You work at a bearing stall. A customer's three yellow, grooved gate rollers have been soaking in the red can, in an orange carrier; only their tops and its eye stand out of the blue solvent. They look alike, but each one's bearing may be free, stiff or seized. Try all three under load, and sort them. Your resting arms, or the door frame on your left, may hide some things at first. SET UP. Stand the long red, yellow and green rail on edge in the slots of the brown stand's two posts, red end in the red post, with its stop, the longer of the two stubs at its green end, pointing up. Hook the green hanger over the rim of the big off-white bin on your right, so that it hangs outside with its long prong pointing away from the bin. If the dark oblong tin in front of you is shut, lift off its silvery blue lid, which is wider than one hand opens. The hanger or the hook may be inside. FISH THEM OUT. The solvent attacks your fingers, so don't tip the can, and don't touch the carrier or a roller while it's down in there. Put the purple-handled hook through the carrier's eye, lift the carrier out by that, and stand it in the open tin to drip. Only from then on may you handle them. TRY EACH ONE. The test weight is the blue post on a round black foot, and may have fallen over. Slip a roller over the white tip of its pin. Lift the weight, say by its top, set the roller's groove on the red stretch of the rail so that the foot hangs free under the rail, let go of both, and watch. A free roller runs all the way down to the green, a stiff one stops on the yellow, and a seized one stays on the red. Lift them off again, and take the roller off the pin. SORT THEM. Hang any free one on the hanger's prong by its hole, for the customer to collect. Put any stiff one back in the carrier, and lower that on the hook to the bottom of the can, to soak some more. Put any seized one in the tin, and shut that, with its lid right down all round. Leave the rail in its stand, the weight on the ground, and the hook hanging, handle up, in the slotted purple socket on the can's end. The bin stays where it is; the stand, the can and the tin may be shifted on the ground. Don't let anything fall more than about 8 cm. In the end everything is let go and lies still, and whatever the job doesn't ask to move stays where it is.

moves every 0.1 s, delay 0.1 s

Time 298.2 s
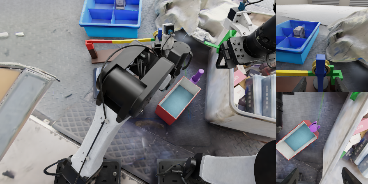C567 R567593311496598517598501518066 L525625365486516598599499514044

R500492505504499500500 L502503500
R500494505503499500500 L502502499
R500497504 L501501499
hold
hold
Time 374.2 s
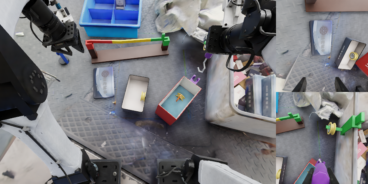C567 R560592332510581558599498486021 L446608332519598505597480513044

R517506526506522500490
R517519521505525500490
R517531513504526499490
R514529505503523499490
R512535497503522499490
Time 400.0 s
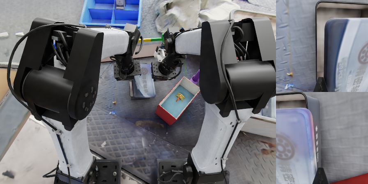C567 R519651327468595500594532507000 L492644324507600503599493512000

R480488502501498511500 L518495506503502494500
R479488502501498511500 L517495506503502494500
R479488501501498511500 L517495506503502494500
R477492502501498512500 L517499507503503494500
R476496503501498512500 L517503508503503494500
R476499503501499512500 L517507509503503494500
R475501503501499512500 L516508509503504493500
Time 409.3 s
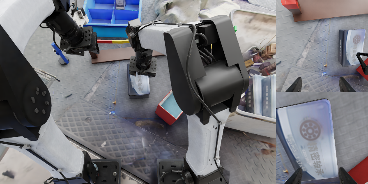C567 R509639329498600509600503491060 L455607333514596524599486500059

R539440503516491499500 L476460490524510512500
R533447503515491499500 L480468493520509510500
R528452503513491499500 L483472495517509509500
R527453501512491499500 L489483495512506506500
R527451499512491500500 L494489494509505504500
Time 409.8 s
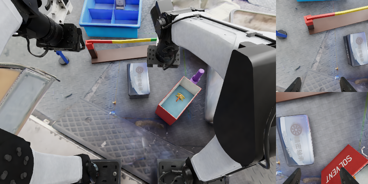C567 R523621330497597524600503500060 L448595328508590543599497489059

R526452494511491501500 L498494495506503503500
R524451495511491501500 L498496496505502502500
R522452497512491501500 L498494498505501502500
R518455499511491501500 L498493499505501502500
R514459500511492502500 L498492500505500502500
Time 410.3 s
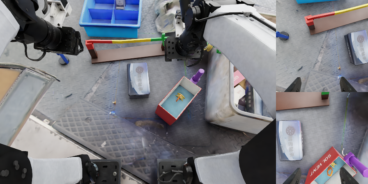C567 R536608329497594535600501507060 L448596327508589544599498486059

R512463502510493502500 L498492500505500501500
R510464504510493501500 L498492499505500501500
R509465505510494501500 L498493500504500501500
R506466505510495501500 L498496501
R505467505510496502500
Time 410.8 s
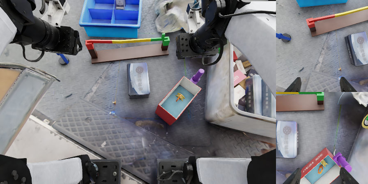C567 R541603328495592538599500511060 L448594327507588548599500486059

R503468505509496502500
R503469505509497502500
R503469505509497501500
R503470504509497501500
R502470504509497502500
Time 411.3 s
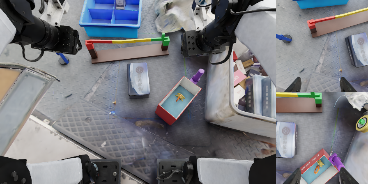C567 R544601329494591540599500514060 L448594327507587548599500486059

R500471504509498502500
R498473504508498502500
R496474504508498502500
R496475504508498502500
R497475504508499502500
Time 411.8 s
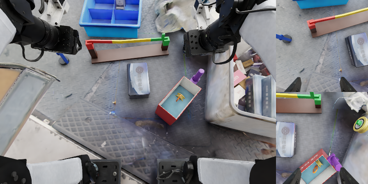C567 R545599329493591541599500515060 L448594327507587548599500486059

R497478504507499501500
R498485503504500501500
R499496501
R499503500
R500505499
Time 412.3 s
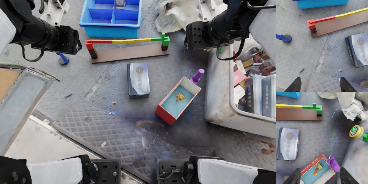C567 R545592330492587548599500516060 L448594327507587548599500486059

R500504499
R500504500
R500504500
R500504500
R500504500
R500503500
R500503500
R500503500
R500502500
hold
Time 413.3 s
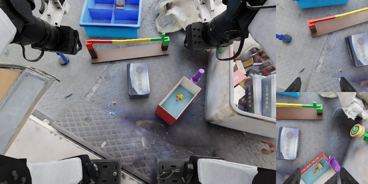C567 R545593330492588547599501516060 L448594327507587548599500486059

hold
hold
hold
hold
hold
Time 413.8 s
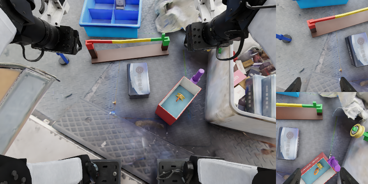C567 R545593330492588547599501516060 L448594327507587548599500486059

hold
hold
hold
hold
hold
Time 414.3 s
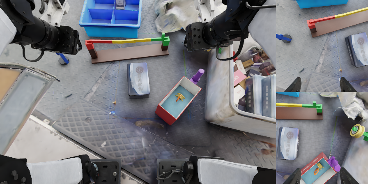C567 R545593330492588547599501516060 L448594327507587548599500486059

hold
hold
hold
hold
hold
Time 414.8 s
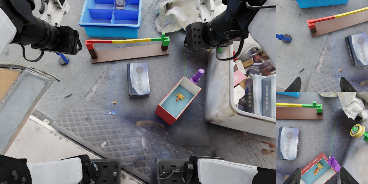C567 R545593330492588547599501516060 L448594327507587548599500486059

done
